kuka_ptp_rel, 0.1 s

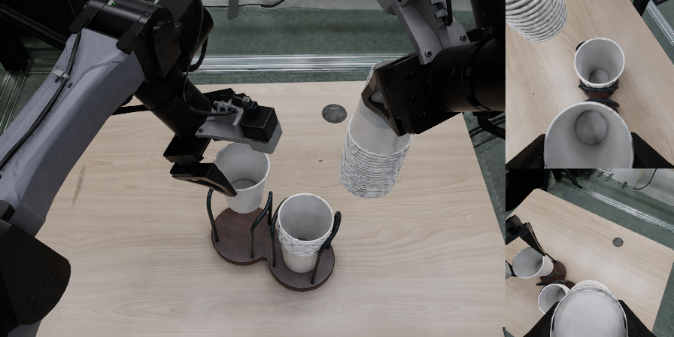R joints 23 90 110 -65 -4 -5, 364 -138 340, 60 35 -72, 50 -87 0, 51. L joints -25 128 137 -91 36 88, 360 31 201, -16 -56 -81, -91 40 -10, 75. Camera 5 -3 718, 56 3 -83, 1 -100 -3

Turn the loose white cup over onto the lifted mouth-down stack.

R: GRIP(46.7)
L: PTP_REL {A1 0.68, A2 -0.96, A3 -1.01, A4 0.21, A5 0.44, A6 -4.58}
L: GRIP(73.3)
